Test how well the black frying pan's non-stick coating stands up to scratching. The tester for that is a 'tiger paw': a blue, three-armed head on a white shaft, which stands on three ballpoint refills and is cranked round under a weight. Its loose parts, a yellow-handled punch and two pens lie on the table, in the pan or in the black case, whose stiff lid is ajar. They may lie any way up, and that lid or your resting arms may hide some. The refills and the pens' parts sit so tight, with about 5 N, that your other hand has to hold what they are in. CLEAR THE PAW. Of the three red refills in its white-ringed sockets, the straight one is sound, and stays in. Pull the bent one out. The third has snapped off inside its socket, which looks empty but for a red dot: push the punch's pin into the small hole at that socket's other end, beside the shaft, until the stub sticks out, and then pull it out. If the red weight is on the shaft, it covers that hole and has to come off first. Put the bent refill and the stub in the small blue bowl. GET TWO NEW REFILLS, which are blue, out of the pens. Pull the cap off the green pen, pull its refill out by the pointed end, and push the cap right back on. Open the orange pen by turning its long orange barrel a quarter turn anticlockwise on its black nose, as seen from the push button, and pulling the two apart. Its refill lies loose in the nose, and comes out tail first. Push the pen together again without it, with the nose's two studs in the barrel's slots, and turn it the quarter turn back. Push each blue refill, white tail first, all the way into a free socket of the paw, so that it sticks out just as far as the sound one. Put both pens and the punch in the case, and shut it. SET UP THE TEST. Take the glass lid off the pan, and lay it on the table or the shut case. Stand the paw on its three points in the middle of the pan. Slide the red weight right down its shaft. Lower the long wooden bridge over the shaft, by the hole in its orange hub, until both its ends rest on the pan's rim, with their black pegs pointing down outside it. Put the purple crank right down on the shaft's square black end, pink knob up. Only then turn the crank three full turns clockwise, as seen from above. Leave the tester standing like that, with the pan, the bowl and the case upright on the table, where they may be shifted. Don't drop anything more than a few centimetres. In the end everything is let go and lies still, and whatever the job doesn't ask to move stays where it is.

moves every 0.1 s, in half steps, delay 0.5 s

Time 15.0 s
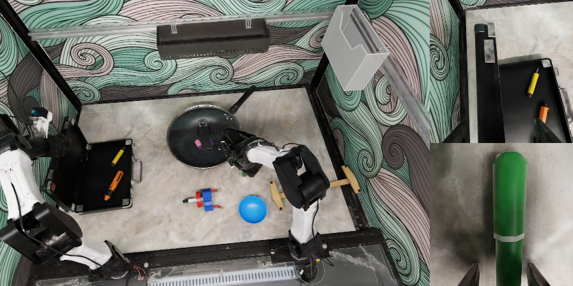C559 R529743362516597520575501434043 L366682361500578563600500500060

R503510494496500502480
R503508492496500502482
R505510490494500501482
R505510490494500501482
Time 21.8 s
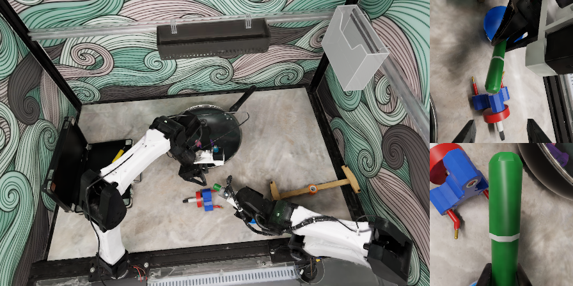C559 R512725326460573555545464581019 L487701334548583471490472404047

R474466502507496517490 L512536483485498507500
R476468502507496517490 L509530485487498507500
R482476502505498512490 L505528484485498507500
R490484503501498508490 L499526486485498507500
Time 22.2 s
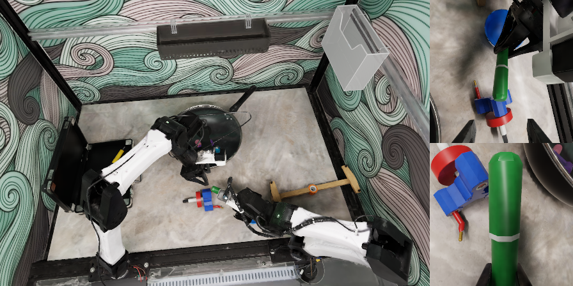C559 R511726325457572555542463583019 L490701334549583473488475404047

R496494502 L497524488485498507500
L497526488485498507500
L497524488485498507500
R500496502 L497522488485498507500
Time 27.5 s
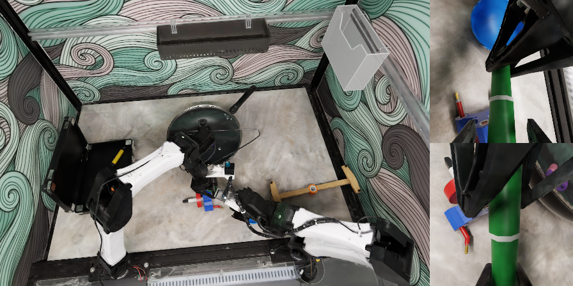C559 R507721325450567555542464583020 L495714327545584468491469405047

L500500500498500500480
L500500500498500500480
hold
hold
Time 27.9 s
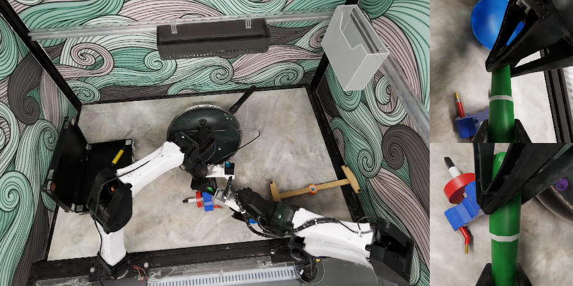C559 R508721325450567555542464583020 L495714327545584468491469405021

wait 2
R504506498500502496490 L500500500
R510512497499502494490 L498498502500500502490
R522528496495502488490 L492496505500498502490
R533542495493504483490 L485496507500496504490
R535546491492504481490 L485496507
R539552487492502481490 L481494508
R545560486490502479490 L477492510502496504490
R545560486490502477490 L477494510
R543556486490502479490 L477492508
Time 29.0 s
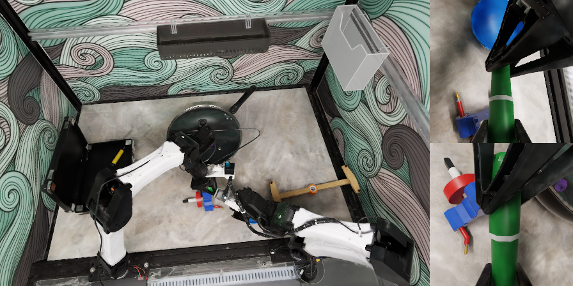C559 R507721325450567555542464583020 L495714327544584468491469405021

R535546485491502483490 L481492506
R529530488495500494490 L485488507506502501490
R527522488498500498490 L483484507506504499490
R525516490500500502490 L479480508506504497490
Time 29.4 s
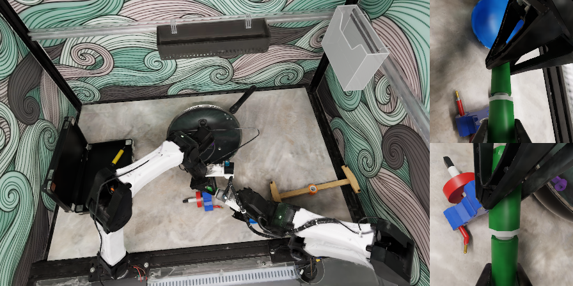C559 R509723325451568555542463583020 L494714328544584468493468406021

R521512488499498506490 L477476508506506495490
R517514489500498504490 L480476504506506495490
R513512491500498504490 L482478502506504497490
R508514495 L482486502506504501490
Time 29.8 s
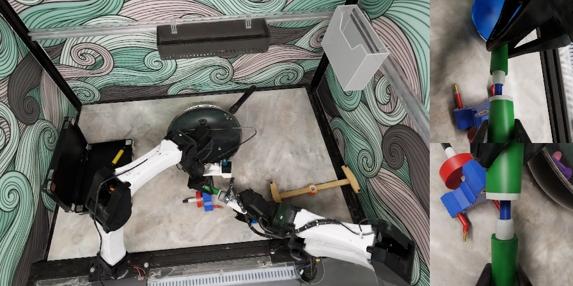C559 R512724324453569555542463583020 L491714328543584467494466406021

R506516495 L488488503
R506522495 L492488503506502501490
R507524493494498497490 L494488505508502499490
R507524493494498497490 L495490508508502499490
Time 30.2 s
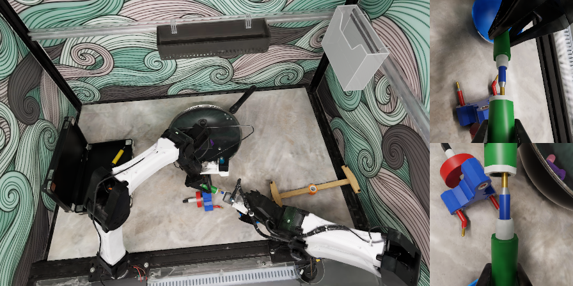C559 R514723324450566556543463582020 L490712329545583466492466406021

R505524490494496497490 L495490508508502499490
R503520492 L497490506506500499490
R501510494 L498492504
L500496502
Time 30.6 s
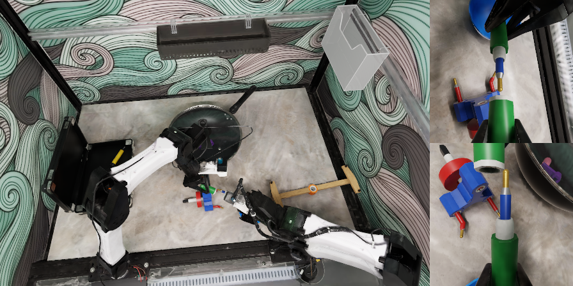C559 R514722324450565557544463582020 L489712328544583465491465407021

hold
hold
hold
hold
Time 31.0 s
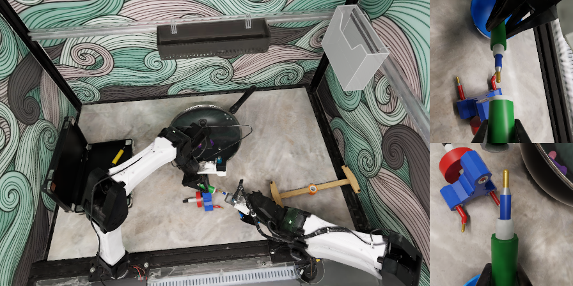C559 R515725323450567555543464583020 L488710329544584467491468406021

hold
hold
hold
L494498503502496498490
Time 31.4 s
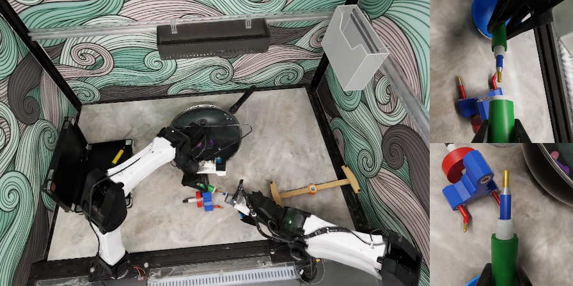C559 R515725323449567555542464583020 L488710329544584468491469405021

L488492505504492494490
L471486510511482487490
L457482514516474481490
L450496522520468474490
L453512530523466470490
L459534533523466466490
L465544537525466464490
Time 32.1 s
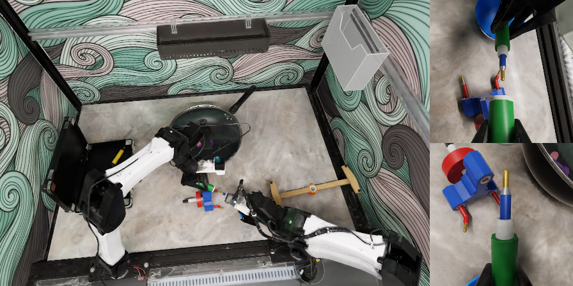C559 R515725323449567555542464583020 L486710330547584472493472404021

L468542541527466462490
L468534545531466461490
L472534548533468461490
L472538546533470463490
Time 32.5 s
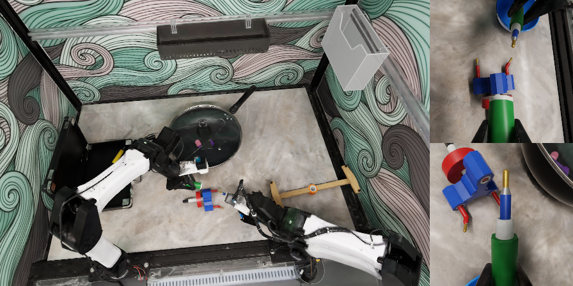C559 R515725323449567555542464583020 L474712331558581490509482402021

L484528541529478468490
L491532539528482472490
L495534540528486474490
L491546531522488478490
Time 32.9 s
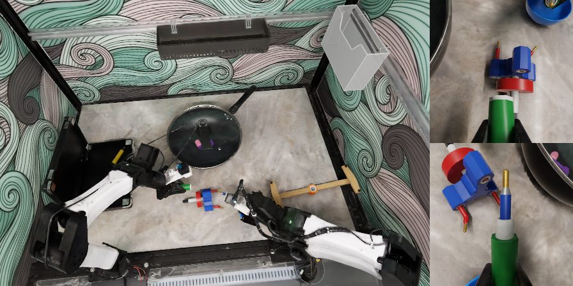C559 R515725323449567555542464583020 L463724334569571514529490405021

L494538524516492481490
L502524522517496483490
L506516519515498487490
L507520509511500489490
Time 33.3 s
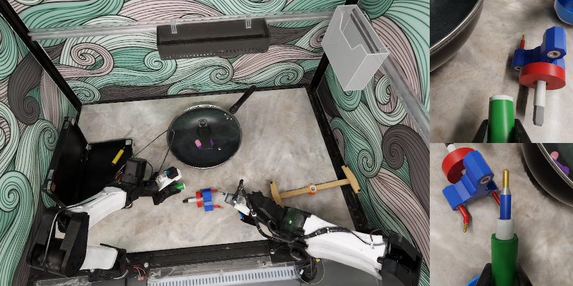C559 R515725323449567555542464583020 L459732337573562529539496408021

L506520504507500491490
L504518502505500492490
L504516500505500492490
L504516496503502494490
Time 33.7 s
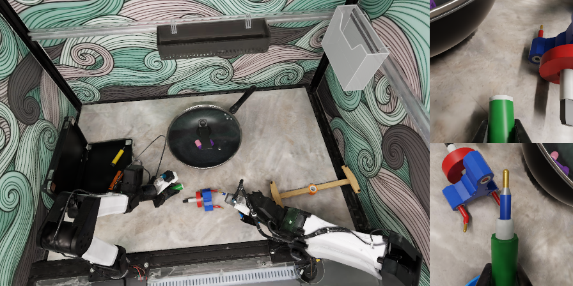C559 R515725323449567555542464583020 L458738340574557535543499410021

L504520494501502494490
L505518492
L505516492
L501516488
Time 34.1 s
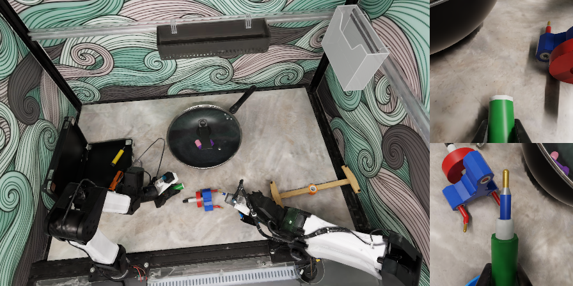C559 R515725323449567555542464583020 L458741341575555537544501410021

L501516488494500497514
L499516486494500497514
L499516486494500497513
L499516486494500497500
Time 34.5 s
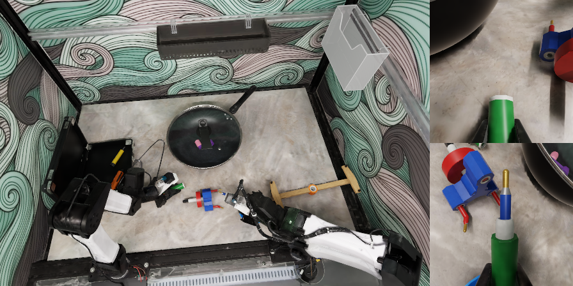C559 R515725323449567555542464583020 L458742342576553538543503410021

L501516486492500499500
L501516486492500501500
L499516486492500501500
L497516488492500503500
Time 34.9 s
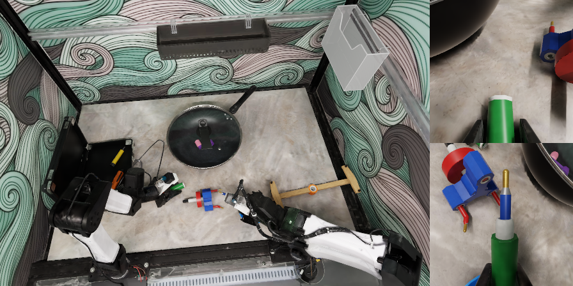C559 R515725323449567555542464583020 L458742342576552538543504410034

L497516488492500503500
L497514490492500503500
L497514490492500503500
L497514492492500503500
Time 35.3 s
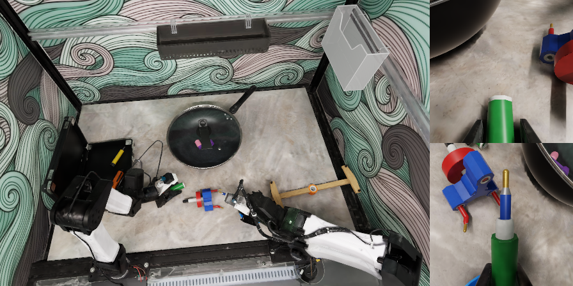C559 R515725323449567555542464583020 L458742342577551539543503410034

L497514490494500503500
L497514492494500503500
L497514490492500503500
L497514492494500503500
L497514492494500503500
L497514492494500503500
R494492505502498496490 L491506487492500503500
R485482511504494494490 L483498485492500503500
R464466527511486489490 L480474478492502505500
R442448541519478486490 L476448474493506507500
R445446537519480492490 L485448483497506506500
R441450537521476494490 L508432495501512508500
R440456539523474492490 L530418505499520510500
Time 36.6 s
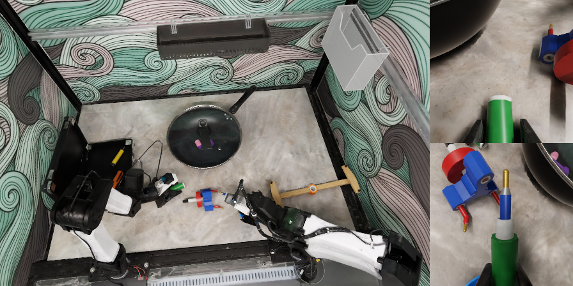C559 R515725323450567554541463583020 L458742341577551538543502410034

R438462541521476490490 L537402515505520510500
R436466541521474490490 L543394514505522512500
R436470541523474492490 L544404502499522514500
R438476541523476492490 L548404498497524516500
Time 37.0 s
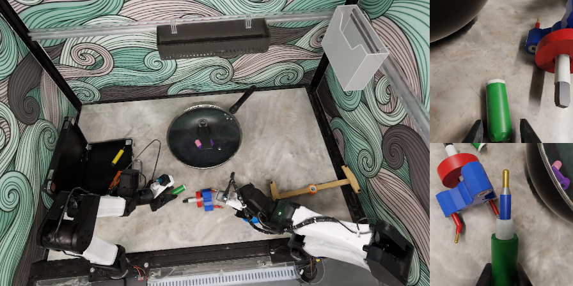C559 R509722328452570554530456584020 L455739335575559531542494410034

R447482534518480496490 L548400500499522516500
R456480526516484499490 L544404500499520514500
R464480523514488501490 L536416499499518512500
R468480519510490503490 L526434500501514510500
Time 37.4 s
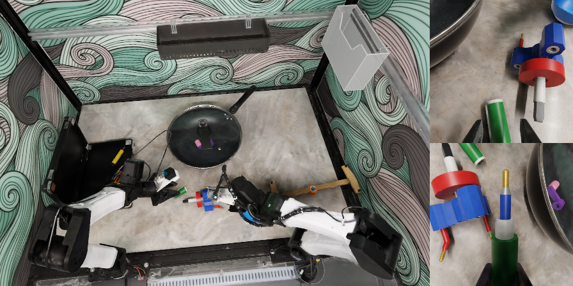C559 R501721334453570553514446583020 L462726335573566517530491405034

R473478516508494505490 L522446502501512508500
R477476512505496506490 L522448506504510504500
R479478508505496506490 L521448512508510501500
R481478508503498506490 L523460516512506497500
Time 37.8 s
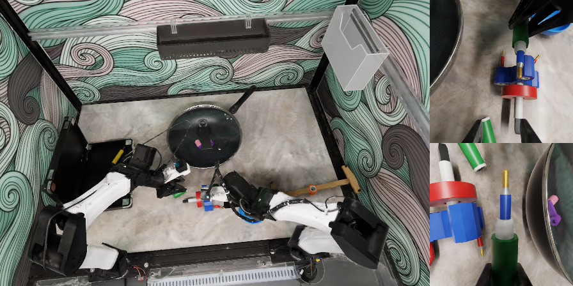C559 R498723336452570553506442581020 L469715334570572507521488403034

R481480508503498506490 L523470518514504495500
R483484507504498504490 L524476520517504493500
R490492503 L526478524517502493500
R496498500 L528480526517500491500
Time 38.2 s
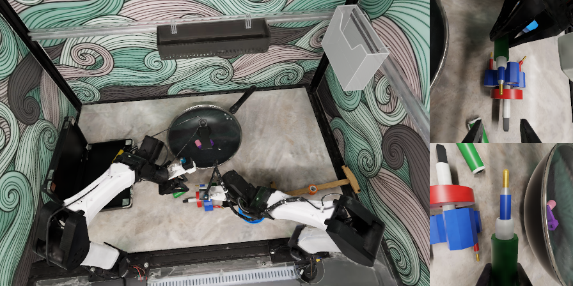C559 R497722337451569553504441580020 L471712332565576498518483403034

L530480529519500490500
L526476530519500490500
L520476528517500489500
L518474526517500489500
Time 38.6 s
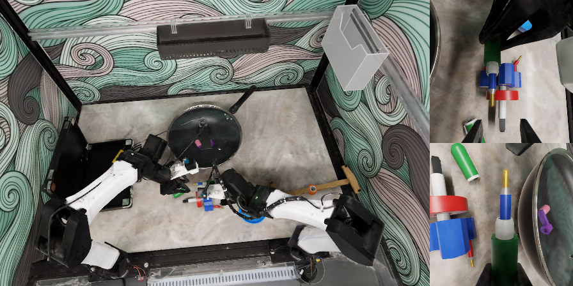C559 R494720338449567554505439579020 L472713331563578495516482403034

L518472526517500489500
L516472525517500489500
L516472523517500489500
L514472521515500491500
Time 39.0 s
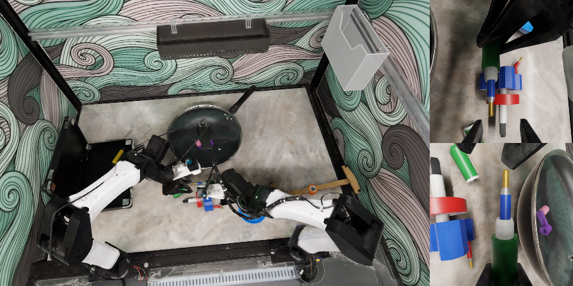C559 R494720338449567554504439579020 L473714332563577496515482403034

L513476515513500493500
L509478511508500495500
L505480506506500495500
L504482504504500496500
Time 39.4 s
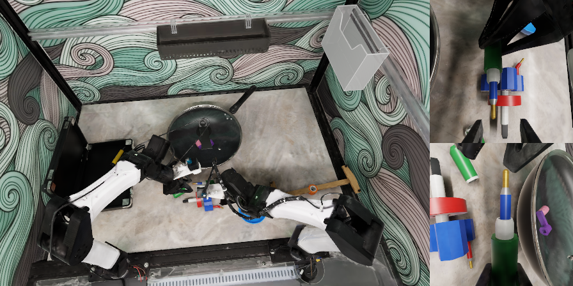C559 R494720338449567554505439579020 L474713333564577498515484402034

L502486504
L502490502
L502494502
hold
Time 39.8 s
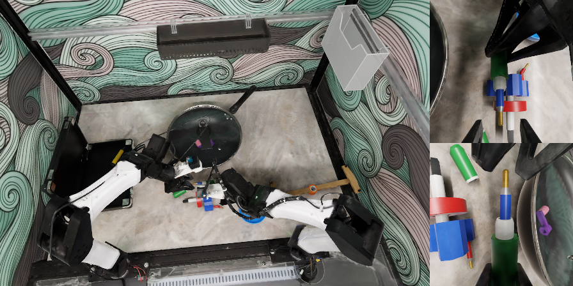C559 R494720338449567554505439579020 L475712334566575501515488402034

hold
hold
L498502496
L498502496
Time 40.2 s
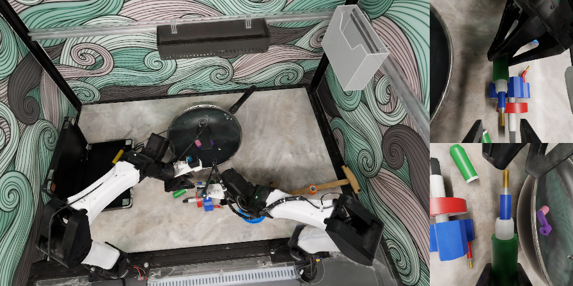C559 R494720338449567554505439579020 L475711335566575502515489402034

L500502496
hold
hold
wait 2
L502502500500498502500
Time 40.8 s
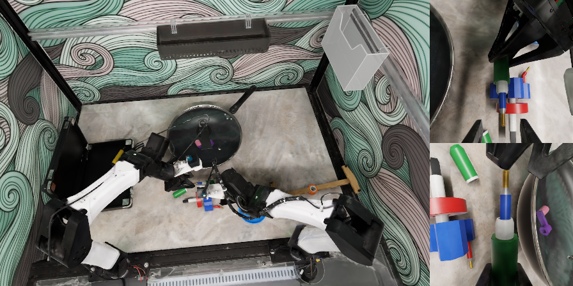C559 R494720338449567554505439579020 L476710335566575502515489402034

L508504501502498504500
L512506501501496506500
L518512504503496506500
L515516509503496506500
L515518515506496504500
L513524515503496506500
L509524515503496506500
L507530515501496506500
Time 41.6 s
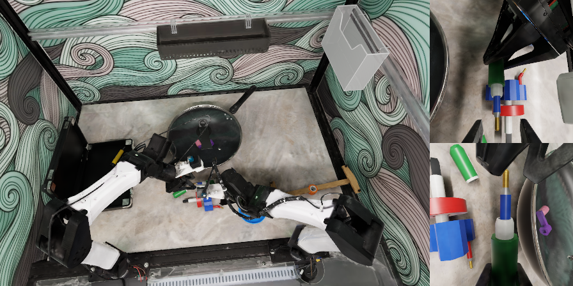C559 R494720338449567554505439579020 L478710333566575500515487402034

L507530515503496506500
L509534513501496506500
L505532510501496506500
L501530508501496506500
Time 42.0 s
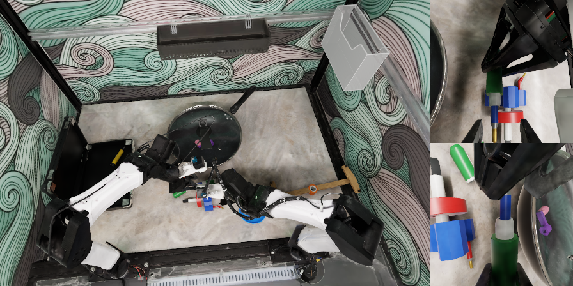C559 R494720338449567554504439579020 L480711334566575501515488402034

L497528508501496506500
L496530506499498508500
L494530503499498508500
L494530503499498508500
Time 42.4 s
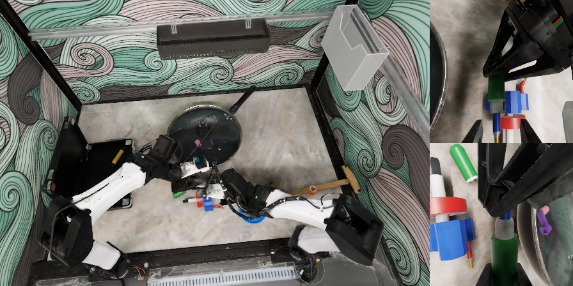C559 R494720338449567554504439579020 L482711334567575502516489402034

L494528501499498508500
L496518502
L498508502
hold
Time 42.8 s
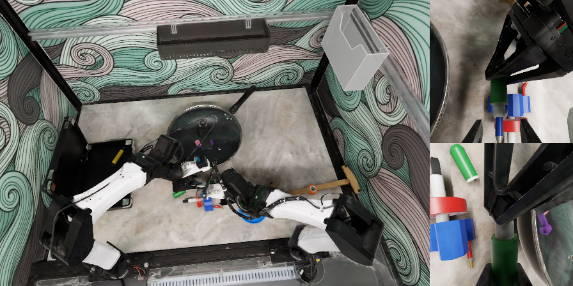C559 R494720338449567554504439579020 L482711335566575503516490402034

hold
hold
hold
L500500498498500498466
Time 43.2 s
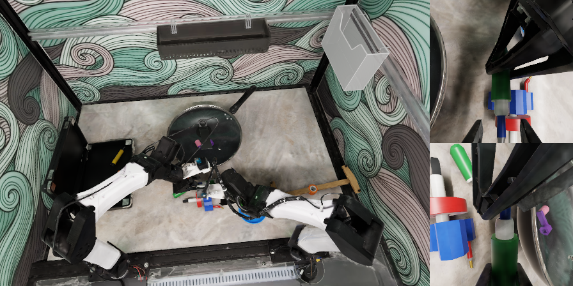C559 R494720338449567554504439579020 L481715335564577503517490402034

L500500498498500498466
L500500498498500498486
L500500500500500500495
L500500500500500500495
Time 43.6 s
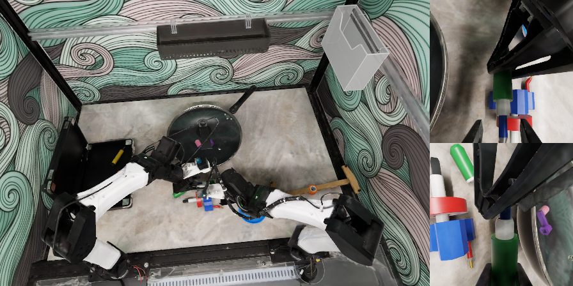C559 R494720338449567554504439579020 L481715335564577504517490402034

L500500500500500500495
hold
hold
hold
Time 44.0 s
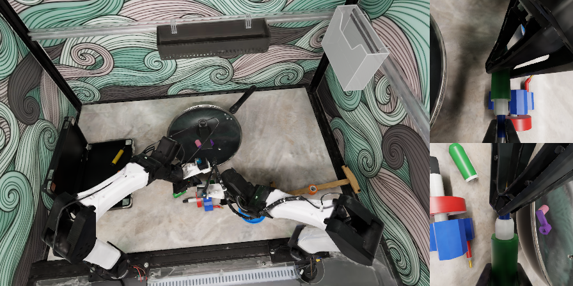C559 R495720338449567554504439579020 L481715335564577503517490402007

hold
R504504500498500500490 L498500500
R508508501498502498490 L496502500
R520522500497504492490 L490504499498498504495
R532532501495506486490 L484506499497496506495
R542540502495508484490 L478504498497496506495
R550546502494510481490 L472504498495496508495
R554546501493510483490 L466502495497496508495
R558546501495508484490 L462500493497496508495
R556544497495506486490 L462496493497498506495
R552536496497506486490 L464492493
R534518497499502492490 L477484492
R518506496500500498490 L487480491
R512498497502498502490 L493480491504504498495
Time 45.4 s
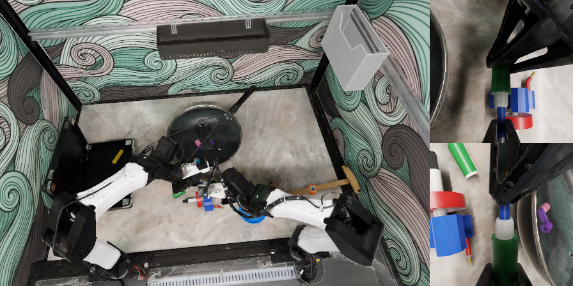C559 R496722339450568554504440580020 L480716335564577503518489402007

R508496495502498504490 L493480491504504496495
R504496494504496504490 L495480494504504496495
R503496494504496504490 L497478494504504494495
R502496496504496504490 L499478492504504494495
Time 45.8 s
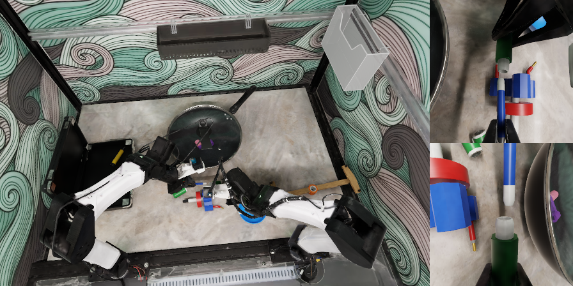C559 R501724340454571554504441580020 L476716335561579502520488403007

R500494496503496506490 L499476492504504494495
R502496498503498506490 L499476492504504494495
R504500498 L501478494503504494495
R506504499 L501480494503504494495
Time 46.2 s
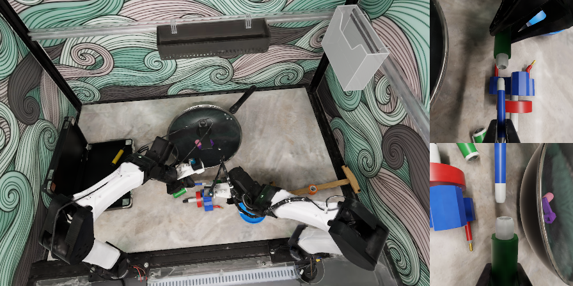C559 R501723339452569554504440580020 L475716335561579503519488403007

R508504497 L501480494503504494495
R508504497 L501480494503504494495
R508506497 L499482494
R506504499 L500488496
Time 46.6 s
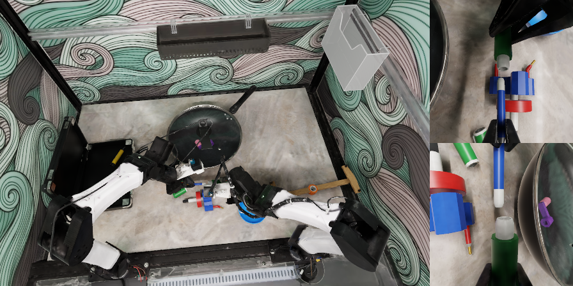C559 R500721339449567554504439580020 L475716335562579503518489402007

L500494498
hold
hold
hold
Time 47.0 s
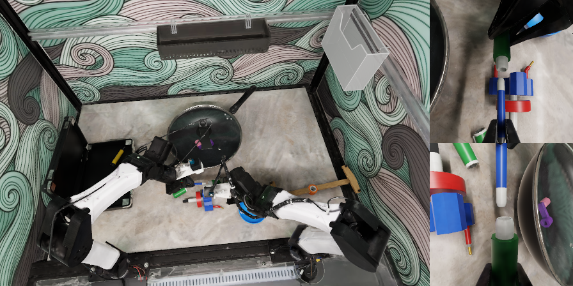C559 R500722339449567554504439579020 L475714334563577503517490402007

hold
hold
L499498494500502498495
L495496486502508496495
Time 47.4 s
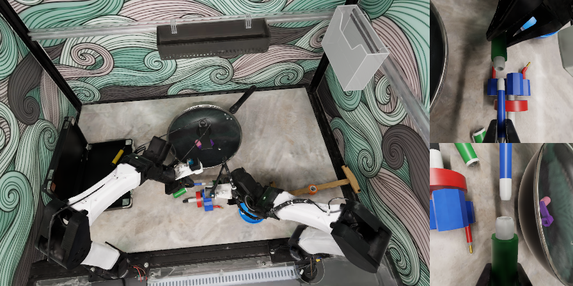C559 R500722339449566554505439579020 L475713334564577502516490402007

L489500463503520488495
L483506442503530484495
L478518424504538480495
L479522416506544476495
L481530412506548472495
L481534412506548472495
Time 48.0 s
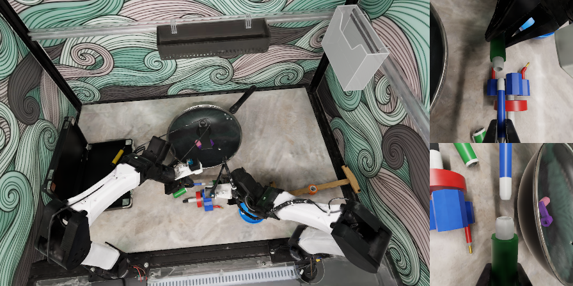C559 R500722339449566554504439579020 L475712333566575502513491401007

L486550427506544474495
L489564437506538476495
L492572447504530480495
L495578461503524484495
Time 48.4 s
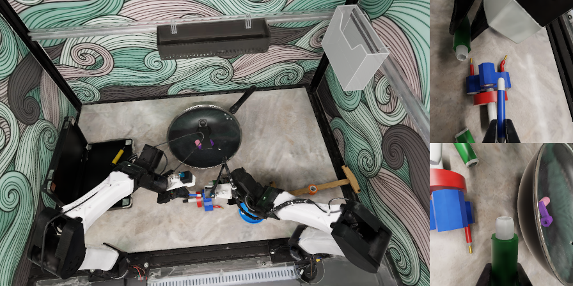C559 R500722339449566554504439579020 L470716322572569491495492400007

L500570474505518486495
L501562484505514488495
L501554486505510490495
L501536490503506492495
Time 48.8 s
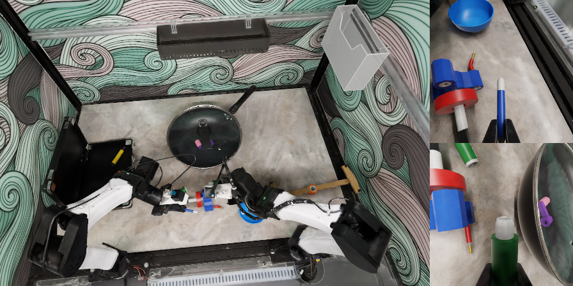C559 R500722339449566554504439579020 L467727311576561477474495403007

L501532490501504494495
L501528492
L499532488
L497530486494502499495
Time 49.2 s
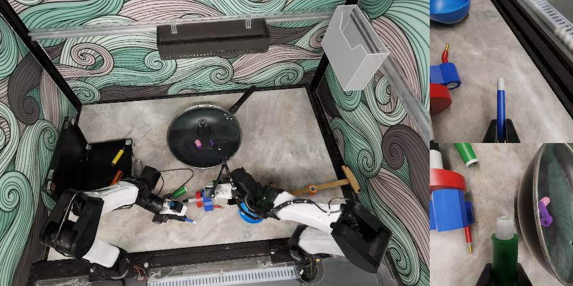C559 R500722339449566554504439579020 L467735309576559473468499405007

L497528486494502499495
L497524486492500499495
L497526484492500499495
L497526484492500499495
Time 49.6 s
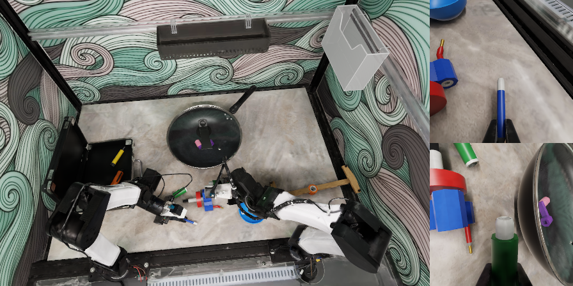C559 R500722339449566554504439579020 L467739309577558474466502406007

L497522484492500499495
L497518484492500501495
L495518484492500503514
L493518483492500505514
